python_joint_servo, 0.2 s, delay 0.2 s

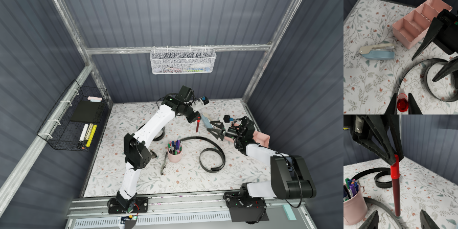R joints 0 80 32 37 -59 -9, 340 -162 205, 51 85 -10, 86 -51 -1, 52. L joints -39 122 129 -58 23 26, 370 -93 257, 19 -68 -71, -96 -27 1, 14. Camera -121 69 871, 64 -1 -76, -4 -100 -2
right.servo_j([0.008, 1.389, 0.553, 0.644, -1.028, -0.163])
right.gripper.move(0.052)
left.servo_j([-0.682, 2.133, 2.255, -1.017, 0.409, 0.445])
left.gripper.move(0.014)

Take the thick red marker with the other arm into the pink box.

right.servo_j([0.017, 1.397, 0.574, 0.655, -1.050, -0.172])
left.servo_j([-0.698, 2.150, 2.301, -1.021, 0.443, 0.460])
left.gripper.move(0.007)
